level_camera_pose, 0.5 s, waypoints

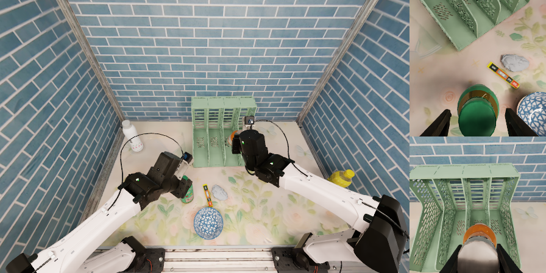R 154 529 449, -3 37 93, 100 0 4, 39. L -79 621 293, 32 82 48, 83 0 -56, 65. Camera 800, 1 77 64, 100 -1 0
R539632362497537593600500504039 L480655323532582548583500444065

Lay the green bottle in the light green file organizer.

R537651377495520598600502504021 L481657324533582548582501443048
